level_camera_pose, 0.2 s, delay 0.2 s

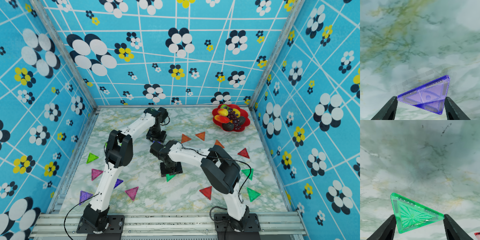R -45 854 335, 1 100 -2, 98 0 20, 62. L -140 865 538, -2 100 -3, 96 1 -27, 62. Camera 898, 0 77 64, 100 0 0
R489714334501600498598500520062 L465716384498600497596501473062

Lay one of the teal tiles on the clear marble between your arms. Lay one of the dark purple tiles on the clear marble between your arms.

R475714335500600499600500507050 L471715383500600499600500490050
